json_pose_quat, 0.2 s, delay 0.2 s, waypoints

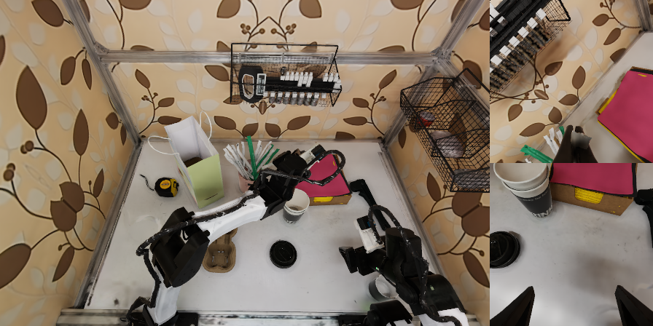R 193 -253 145, 66 23 -72, 33 -94 0, 84. L 443 -91 267, 91 -33 -23, -40 -68 -62, 3. Camera -90 65 887, 62 1 -78, 1 -100 0
{"right": {"position": [0.193, -0.253, 0.145], "rotation": [0.061, -0.913, -0.156, -0.371], "gripper": 0.084}, "left": {"position": [0.443, -0.091, 0.267], "rotation": [0.104, -0.681, 0.389, -0.612], "gripper": 0.003}}

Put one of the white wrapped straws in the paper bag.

{"right": {"position": [0.192, -0.253, 0.146], "rotation": [0.066, -0.913, -0.160, -0.370]}, "left": {"position": [0.437, -0.088, 0.282], "rotation": [0.103, -0.678, 0.381, -0.620], "gripper": 0.002}}
